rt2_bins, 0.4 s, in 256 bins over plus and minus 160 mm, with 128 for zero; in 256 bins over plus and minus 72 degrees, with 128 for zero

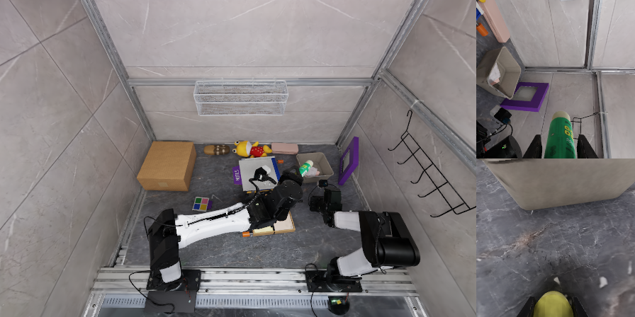R 346 -323 27, 72 -4 -70, -6 -100 0, 29. L 281 -135 342, 88 -43 -18, 13 -14 98, 29. Camera -122 54 892, 65 1 -76, 1 -100 0

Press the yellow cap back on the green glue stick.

0 127 128 146 130 128 127 254 128 128 128 128 128 128 255
